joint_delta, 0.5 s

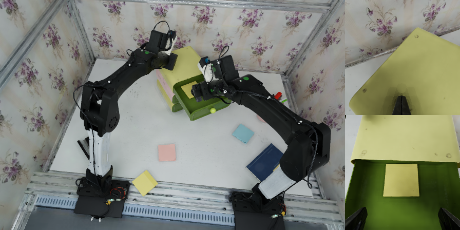R joints 33 93 84 -37 0 0, 376 -58 236, 58 37 -72, 54 -84 0, 91. L joints -22 114 105 -28 -1 0, 530 89 239, 74 -30 -61, -38 -93 -1, 0. Camera -196 28 875, 56 3 -83, 9 -100 2

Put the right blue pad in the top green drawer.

R270343461358264240501 L498508504478499497501
